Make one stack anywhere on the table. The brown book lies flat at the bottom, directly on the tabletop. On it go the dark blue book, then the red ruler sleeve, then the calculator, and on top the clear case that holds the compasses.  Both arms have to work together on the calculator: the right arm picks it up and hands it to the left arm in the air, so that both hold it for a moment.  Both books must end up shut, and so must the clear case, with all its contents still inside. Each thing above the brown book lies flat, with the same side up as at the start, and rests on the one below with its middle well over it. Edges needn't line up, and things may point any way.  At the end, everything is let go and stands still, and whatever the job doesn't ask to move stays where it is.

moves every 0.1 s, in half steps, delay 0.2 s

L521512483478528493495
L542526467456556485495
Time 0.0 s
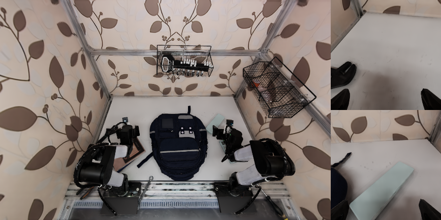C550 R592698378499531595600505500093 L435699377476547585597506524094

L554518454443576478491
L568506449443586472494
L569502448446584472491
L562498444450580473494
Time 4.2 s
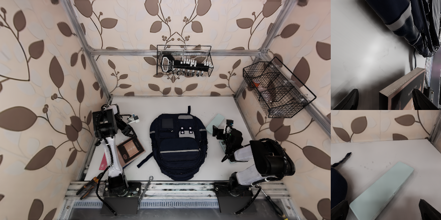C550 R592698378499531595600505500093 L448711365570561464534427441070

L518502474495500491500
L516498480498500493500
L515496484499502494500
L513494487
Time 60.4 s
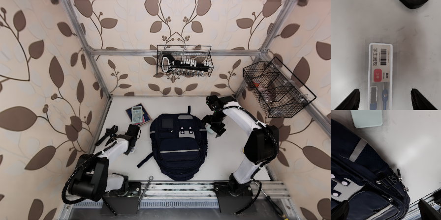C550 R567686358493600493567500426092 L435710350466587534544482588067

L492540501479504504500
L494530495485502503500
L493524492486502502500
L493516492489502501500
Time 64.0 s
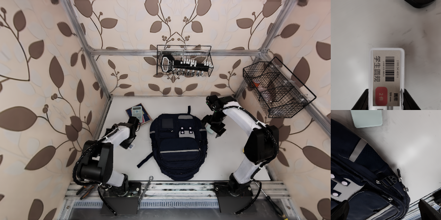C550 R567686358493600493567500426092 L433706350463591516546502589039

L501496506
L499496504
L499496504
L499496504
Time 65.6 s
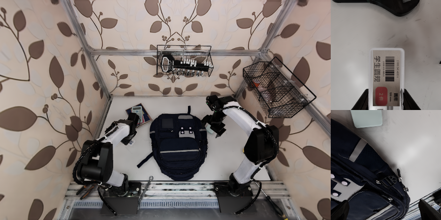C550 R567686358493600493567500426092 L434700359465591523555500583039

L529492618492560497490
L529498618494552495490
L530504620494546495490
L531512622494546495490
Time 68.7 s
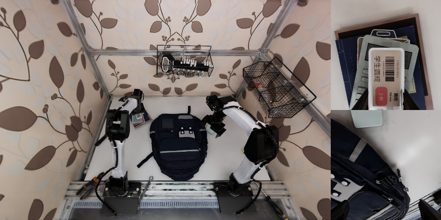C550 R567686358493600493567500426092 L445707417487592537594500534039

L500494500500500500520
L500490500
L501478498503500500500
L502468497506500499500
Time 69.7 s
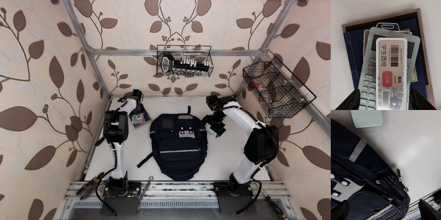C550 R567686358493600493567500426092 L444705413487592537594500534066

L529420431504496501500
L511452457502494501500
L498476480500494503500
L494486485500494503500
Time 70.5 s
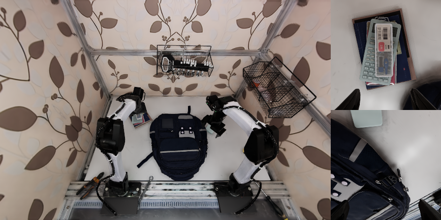C550 R567686358493600493567500426092 L450687401488590543595497532066

L498480499
L500490500
hold
L502506501
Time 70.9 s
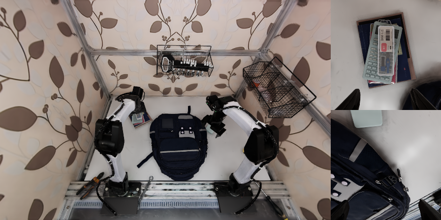C550 R567686358493600493567500426092 L450684401487589544594497534066

L502504501
L502504501
L502504501
L502504501
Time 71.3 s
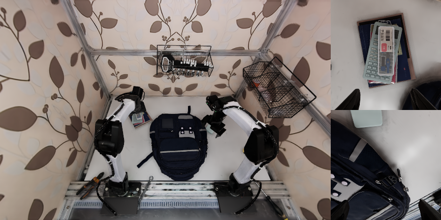C550 R567686358493600493567500426092 L450684400487589545594497534066

L502504501
L502504501
L502504501
L502504501
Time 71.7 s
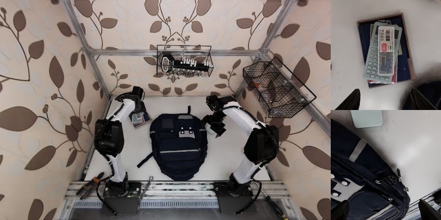C550 R567686358493600493567500426092 L450684400487589545594497534066

L502504501
L502504501
L502504501
L502504501
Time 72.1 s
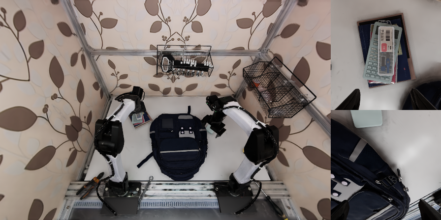C550 R567686358493600493567500426092 L450684400487589545594497534066

L502504501
L502504501
L502504501
L502504501
done
